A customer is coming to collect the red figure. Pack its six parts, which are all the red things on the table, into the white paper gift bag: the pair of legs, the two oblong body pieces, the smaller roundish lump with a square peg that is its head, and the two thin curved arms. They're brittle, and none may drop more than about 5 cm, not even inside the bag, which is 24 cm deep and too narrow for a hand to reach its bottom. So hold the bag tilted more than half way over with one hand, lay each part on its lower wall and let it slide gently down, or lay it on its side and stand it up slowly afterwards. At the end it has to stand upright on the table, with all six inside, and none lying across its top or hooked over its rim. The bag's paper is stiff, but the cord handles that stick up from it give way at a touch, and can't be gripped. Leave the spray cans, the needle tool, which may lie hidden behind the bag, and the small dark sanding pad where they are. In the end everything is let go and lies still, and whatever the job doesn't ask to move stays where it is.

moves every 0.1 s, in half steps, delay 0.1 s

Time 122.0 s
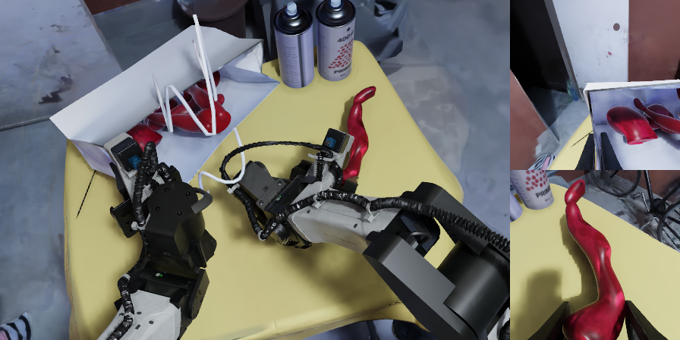C564 R510704346545558568585495448051 L428662335433511574575515565006

R498472508510502502500
R503484507506502499500
R506496503
R504500501
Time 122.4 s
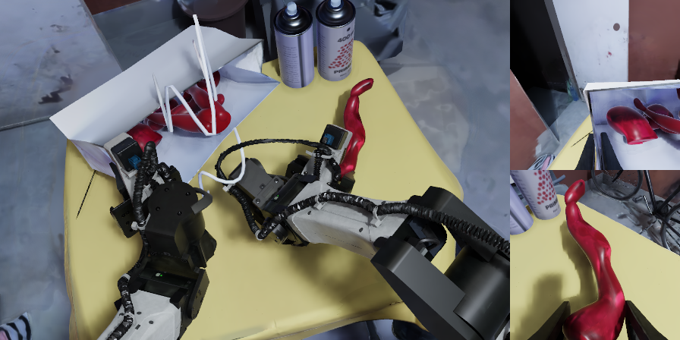C564 R509700347544556570585499447051 L428662335433511574575515565006

hold
hold
hold
R502504500
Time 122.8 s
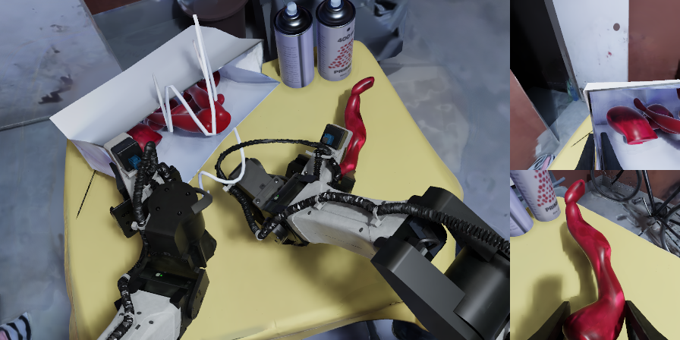C564 R509700347545555570585499447051 L428662335433511574575515565006

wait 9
R502478492494492501500
R501452484489484502500
R501410474482470507500
R501384465476460510500
R502384460470454506500
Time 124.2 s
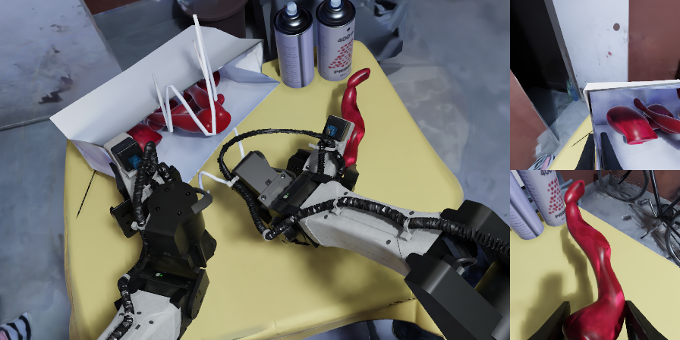C564 R509689345537557573589502453051 L428662335433511574575515565006

R500394457465450503500
R490408459461448503500
R481412460460446505500
R478418457462444507500
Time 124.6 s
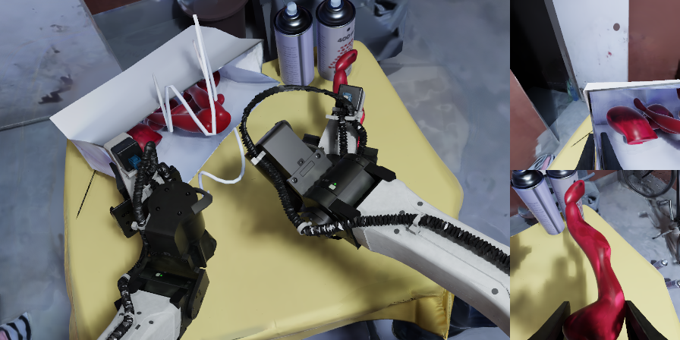C564 R510670340520566572596501472051 L428662335433511574575515565006

R476426455462444507500
R472432454464444509500
R466436453464442509500
R464440452465442512500
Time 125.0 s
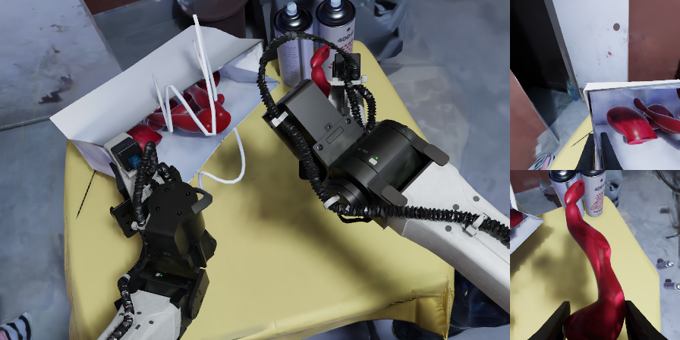C564 R508656336502576564600502494051 L428662335433511574575515565006

R460442452465442514500
R458452455463442513500
R451462456461442511500
R458488465468454508500
